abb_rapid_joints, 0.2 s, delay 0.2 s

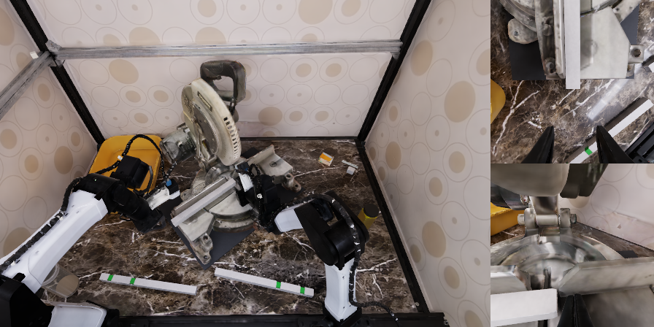R joints 30 111 50 44 -2 -5, 445 -45 106, 81 50 -31, 54 -84 6, 0. L joints -18 78 69 -65 9 31, 261 190 171, 20 -24 -95, -77 -64 0, 44. Camera -129 -65 882, 64 0 -77, -1 -100 -1
T_ROB_R: MoveAbsJ [29.8,111.3,49.6,44.2,-1.7,-4.7], vmax, fine, tool0;
T_ROB_R: g_MoveTo 0.0;
T_ROB_L: MoveAbsJ [-18.2,78.5,68.8,-64.6,8.8,30.9], vmax, fine, tool0;
T_ROB_L: g_MoveTo 43.6;

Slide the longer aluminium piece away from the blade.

T_ROB_R: MoveAbsJ [27.9,110.7,50.4,41.0,-11.3,-4.0], vmax, fine, tool0;
